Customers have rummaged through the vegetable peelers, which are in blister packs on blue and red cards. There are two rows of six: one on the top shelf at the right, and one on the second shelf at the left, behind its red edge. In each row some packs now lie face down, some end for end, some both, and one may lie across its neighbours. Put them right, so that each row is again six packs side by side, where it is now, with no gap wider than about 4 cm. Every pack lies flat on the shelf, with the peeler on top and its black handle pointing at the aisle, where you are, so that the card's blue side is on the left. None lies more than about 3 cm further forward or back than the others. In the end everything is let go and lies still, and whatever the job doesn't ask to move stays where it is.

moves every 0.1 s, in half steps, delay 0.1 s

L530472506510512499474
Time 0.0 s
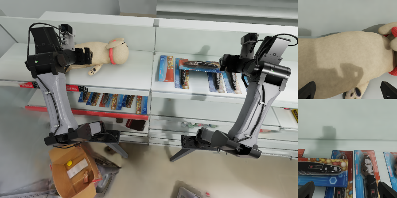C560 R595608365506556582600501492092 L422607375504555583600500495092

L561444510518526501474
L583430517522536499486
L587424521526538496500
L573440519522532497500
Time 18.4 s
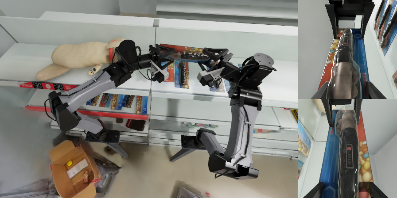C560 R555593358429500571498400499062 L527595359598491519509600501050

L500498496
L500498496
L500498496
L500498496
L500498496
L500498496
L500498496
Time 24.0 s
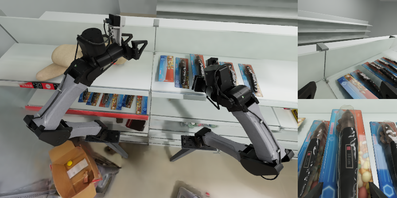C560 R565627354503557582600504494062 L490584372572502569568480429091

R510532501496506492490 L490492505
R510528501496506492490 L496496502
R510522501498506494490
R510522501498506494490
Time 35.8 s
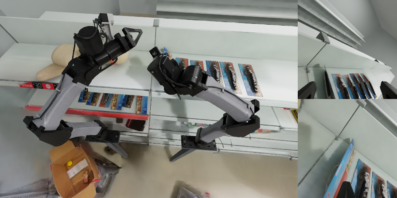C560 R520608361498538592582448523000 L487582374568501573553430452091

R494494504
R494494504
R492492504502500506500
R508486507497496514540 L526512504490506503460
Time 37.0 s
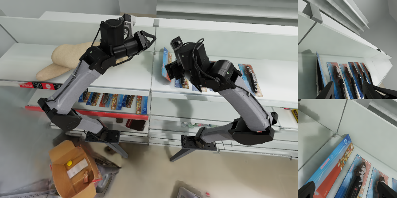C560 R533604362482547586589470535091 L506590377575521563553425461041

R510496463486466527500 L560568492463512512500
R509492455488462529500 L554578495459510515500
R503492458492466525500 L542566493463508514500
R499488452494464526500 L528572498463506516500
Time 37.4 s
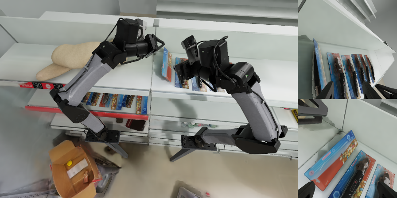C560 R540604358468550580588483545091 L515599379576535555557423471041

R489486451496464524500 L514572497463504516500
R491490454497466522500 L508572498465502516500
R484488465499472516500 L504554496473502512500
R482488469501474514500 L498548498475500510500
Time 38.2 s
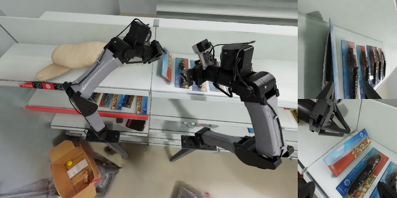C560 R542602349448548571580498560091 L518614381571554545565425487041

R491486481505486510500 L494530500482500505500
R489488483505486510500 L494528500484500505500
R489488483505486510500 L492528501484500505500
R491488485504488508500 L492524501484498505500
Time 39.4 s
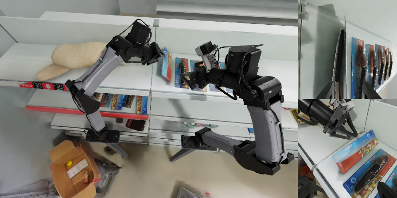C560 R542601345440545567575502566091 L517619382568561540568427494041

R496488504 L500506498
R498490506
R500492506
R500494506
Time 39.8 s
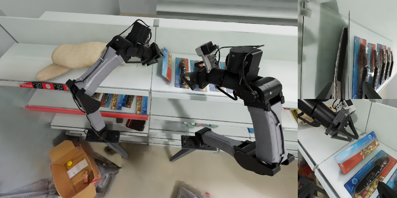C560 R541601345439543566574502567091 L517620381568563538569428496041

R500498504
hold
hold
hold
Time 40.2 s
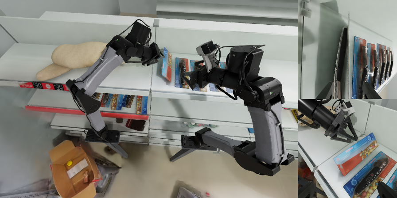C560 R541600345439542567575502567091 L517620381568562538569427496041

hold
L510506505502500500495
L519514509502500500495
L519514511
L523516513
L525514514
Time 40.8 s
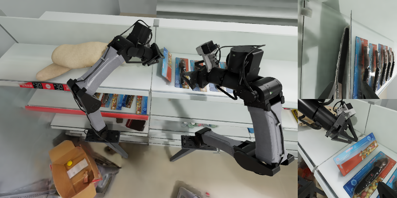C560 R541600345439542567575502567091 L517622382567564538569428497037

L527512514
L525512512
L525512510
L525514508
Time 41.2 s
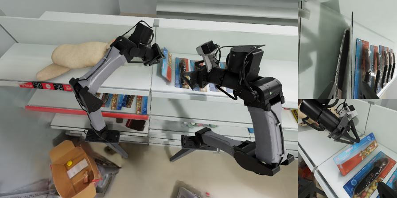C560 R541600345439542567575502567091 L519623384568563538569428498037

L527518508
L524518506
L522516505
L518514503
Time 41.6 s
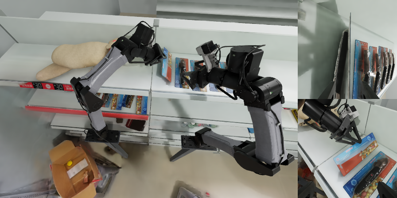C560 R541600345439542567575502567091 L520624385568563538568427497037

L516512501
L516510501
L516510501
L512508501
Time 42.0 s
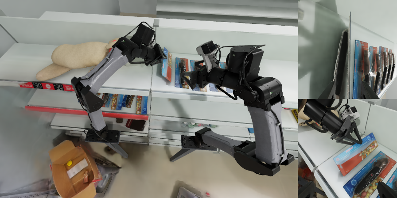C560 R541600345439542567575502567091 L521624384568562538568427497037

L506506504
L500504506
L500502504
hold
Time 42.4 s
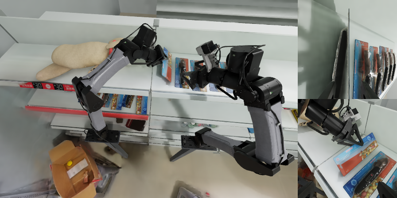C560 R541600345439542567575502567091 L522625385568562538568427496037

hold
hold
hold
L500500498498500500463
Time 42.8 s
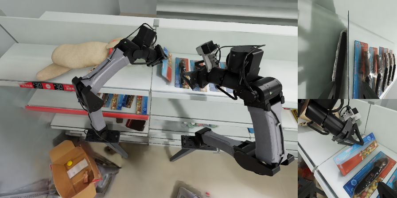C560 R541600345439542567575502567091 L522625385568562539568427496037

L500500498498500500463
L498500498500500500485
hold
hold
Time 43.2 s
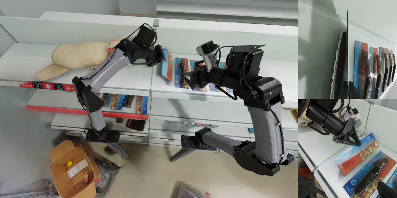C560 R541600345439542567575502567091 L523625385568562539568427496002

hold
L495472490500502494499
L495444484499506486499
L493416476499508478499
L490392473498510472499
L490412475499508478499
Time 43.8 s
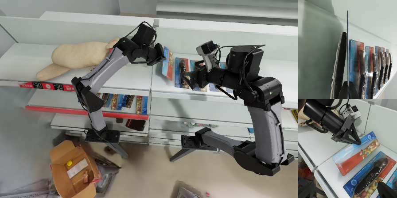C560 R541600345439542567575502567091 L523621384571559538565424495002

L487440481497506486499
L487470487496504492499
L487478491496504494499
L488476493498502494499
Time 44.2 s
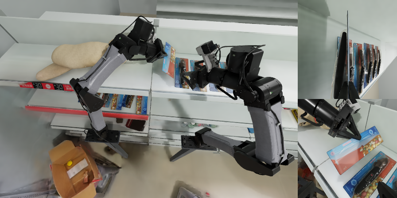C560 R541600345439542567575502567091 L523614382575555536561421494002

L488476495500502494499
L490478497
L494482494
L496484494
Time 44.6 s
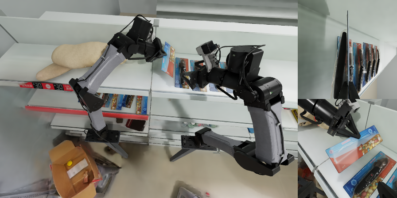C560 R541600345439542567575502567091 L522613382576555535560420495002

L498486494
L498488496
L496490496
L496492496
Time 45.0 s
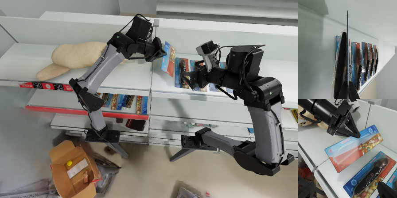C560 R541600345439542567575502567091 L522613382577554535559420495002

L496492496
L498492498
L498494498
hold
hold
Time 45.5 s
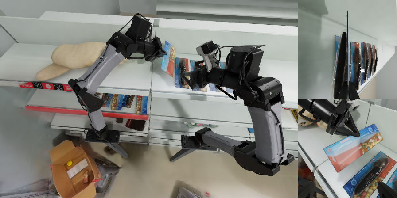C560 R541600345439542567575502567091 L522612381577554535559419494002

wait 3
L494470494505502488499
L487438487510506475499
L477410479516510465499
L475396478521512457499
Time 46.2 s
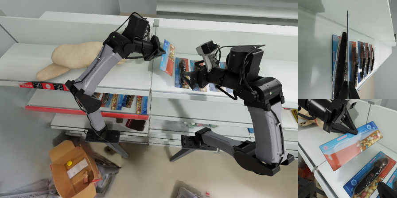C560 R541600345439542567575502567091 L519607379580549535555417493002

L476404469517514453499
L480420461511516453499
L495450458503520456499
L510470461498520462499
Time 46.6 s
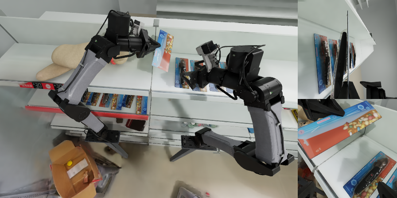C560 R541600345439542567575502567091 L512593373589529535536408485002

L520486469494520466499
L523490487496514476499
L526500494497512480499
L526502496497512482499
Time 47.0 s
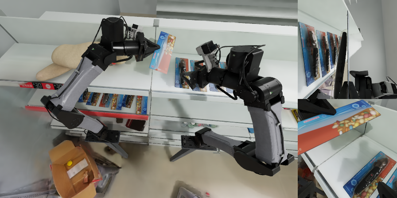C560 R541600345439542567575502567091 L512591367594518528522403487002

L524510496495512484499
L522510495495510484499
L522508495497510484499
L520508493497510484499
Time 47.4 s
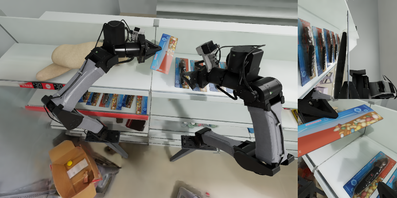C560 R541600345439542567575502567091 L514593367596514524517402491002

L520504493499510486499
L518500495540512499499
L516498495583514509499
L514500497615514519499
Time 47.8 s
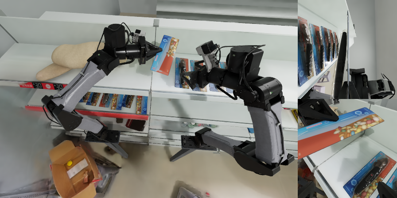C560 R541600345439542567575502567091 L514594366597511522515403482002

L514502497634516524499
L514506497642514527499
L514506497648516529499
L514506499650516529499
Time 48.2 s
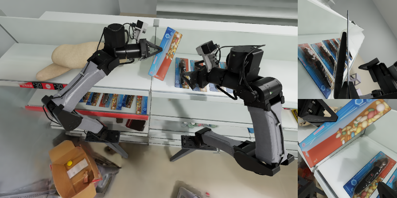C560 R541600345439542567575502567091 L514594366597510522522433429002

L512506499650516529499
L512504499650516529499
L512504499650516529499
L512504499650514529499
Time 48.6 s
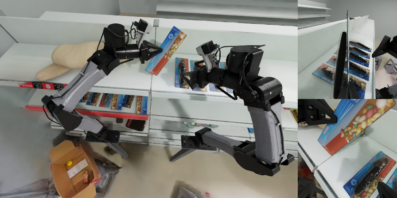C560 R541600345439542567575502567091 L514594366597510521522496403002

L512504499650514529499
L512504499650514529499
L512504499650514529499
L512504499650514529499
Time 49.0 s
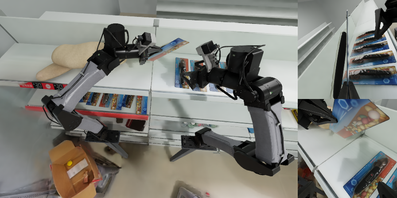C560 R541600345439542567575502567091 L514594366597509521513554417002

L514506499650514529499
L514506499650514529499
L514506499648514529499
L512508501610510521499
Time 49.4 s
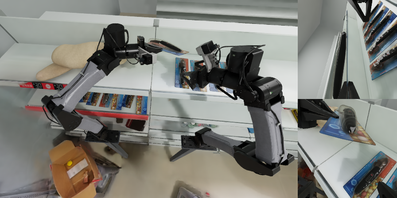C560 R541600345439542567575502567091 L514593366597509521498595470002

L512508501569508514499
L512508499538506506499
L512510499522504503499
L512510501514504501499
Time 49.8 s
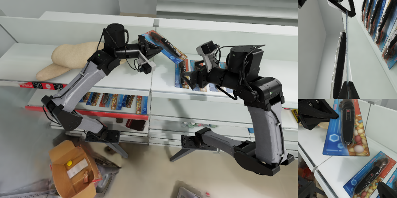C560 R541600345439542567575502567091 L514593366597508521490599505002

L512510499508504499499
L512510501
L510510501
L506506502
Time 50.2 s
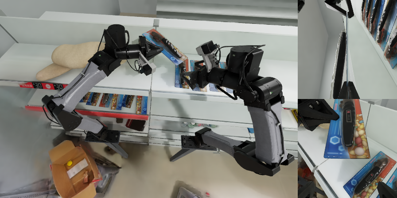C560 R541600345439542567575502567091 L515593366598507520491599509002

L504506504
L504508504
L504508504
L504508504
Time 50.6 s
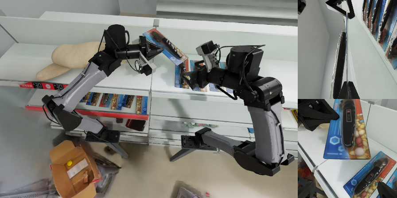C560 R541600345439542567575502567091 L515593366598506520491599510002

L504508504
L504508504
L502508504
L502508504
L502506504
L500504502
hold
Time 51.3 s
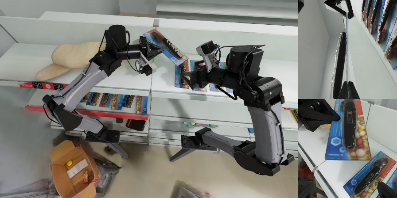C560 R541600345439542567575502567091 L516594366598507520491599510002

hold
hold
R500498500 L519502481500500502499
R500498502 L540504461
R502498502500502502500 L551506449502500504499
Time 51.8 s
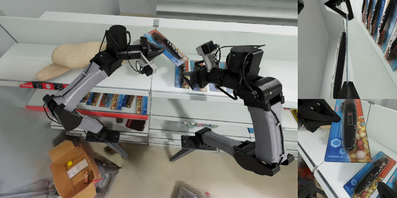C560 R541600345439542567575502567091 L518594364598507518491599509002

R502496500 L546506459502494504499
L529506480502488504499
R500498504 L519506491502486504499
L516506495500486504499
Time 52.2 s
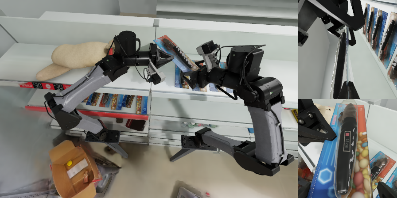C560 R542600345439542567575502566091 L526594353599508513491599511002

R500498502500502504500 L512506495500488504499
R500496500 L510506497500488504499
L508506499500488504499
L506506500500490504499
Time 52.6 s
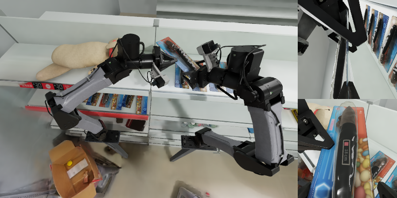C560 R542600346440542568575502566091 L529594351599508514491599511002

L504506502500490504499
L502506504500490504499
L502506504500490504499
L499506508500492504499
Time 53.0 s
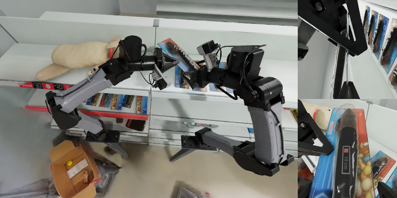C560 R542600346439542568575503566091 L530594349599508515490599511002

L497506512500492504499
R500500502500500500460 L495504514500492504499
R500500500500500500460 L495504514500492504499
R500500500500500500460 L495504514500492504499
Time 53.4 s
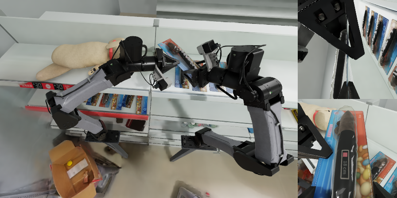C560 R541600346439542567575504566068 L531595349599508515490599511002

R504500504500504498460 L495504512500492504499
R504500504500504498460 L495502510500494502499
R504500502500504498460 L495502510500494502499
L495502510500494502499
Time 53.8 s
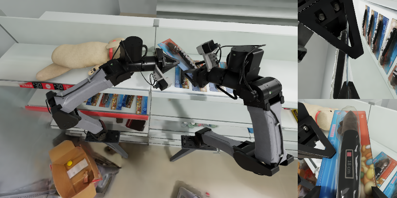C560 R541600346438542567574504567062 L531595349598509515490599511002

R504500502 L497504508500494502499
R506500504 L496502506
R506500504 L496502506
R504500502 L496502506
R504500502 L496502506
R506498502 L496502506
R506498502 L496502504
R504498500 L496502502
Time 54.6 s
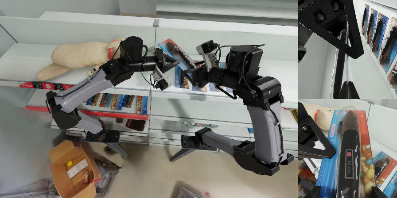C560 R541600346439542567575504566062 L531595349598509517489599511002

R504498498 L498500502
R504496498
R504498498
R504498498
R504498498
R504498498
R504498498
R502498498
R502498498 L498502500500500502518
R502498498 L498502500500500502518
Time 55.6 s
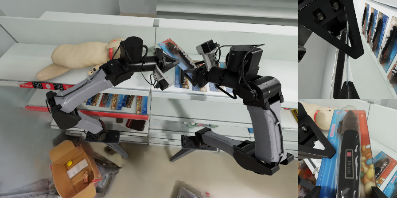C560 R541600346439542567575504566062 L531595350598509518489599511003

R500496496 L498498498500502500514
R492498495500492504490 L501486490502508494500
R488494495502490504490 L503482488502508494500
R488494495502492504490 L503482488504508494500
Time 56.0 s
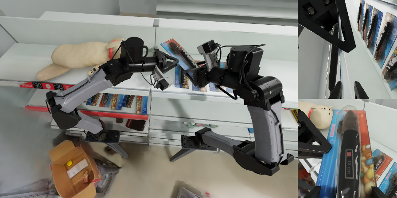C560 R543600347443544570578503562062 L530597351597513521485598509019

R484494493502490504490 L475480482504508494540
R486496495502490504490 L444480477502508494540
R486496497500492504490 L418480473502506494523
R490498501502494502490 L430492470500506498500
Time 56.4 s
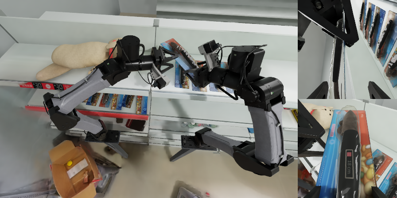C560 R543600346441543568577504564062 L523593351597509522489599511059

R487510519494508500490 L458520465482506501500
R484522537486522501490 L484550465464502504500
R481536553478536499490 L490574469446498505500
R490546569474552498490 L484572467440494504500
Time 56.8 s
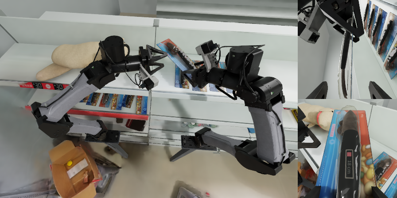C560 R539600345438542566575506566062 L516592347597508521491599506059

R493552577474560496490 L478558463438490498500
R497546572480566495490 L472552466438486496500
R496540562486570497490 L466550468437482494500
R498534556492572497490 L462552474437480494500
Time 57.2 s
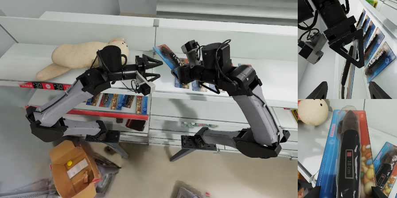C560 R532609353452555568585512551062 L512598341597512522493598480059

R495536552498574496490 L456552477437478494531
R497538550504574494490 L451552479437478492531
R495542544509574491490 L450550477439478490517
R493546541513574491490 L450550475439480488500
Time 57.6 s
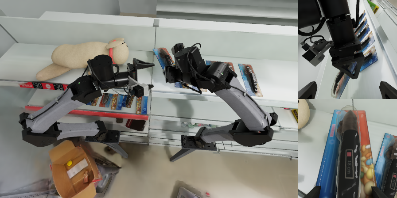C560 R525617358470560574595511529062 L504602337595513528501590455089

R502536534515564491490 L468546470437484488500
R514524527517554491490 L482542469437488488500
R531514520515542491490 L500542464435494488500
R535512516511532489490 L508546461435496490500
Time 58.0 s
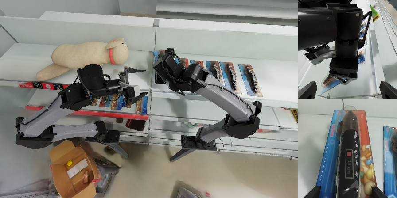C560 R519623361487559580599511508062 L498605330595512529510575434090

R533528512505524484490 L507550459435496492500
R529546508499520480490 L505552460435494492500
R526558504497518478490 L504562468438490496500
R524558504497518478490 L506568476442488500500
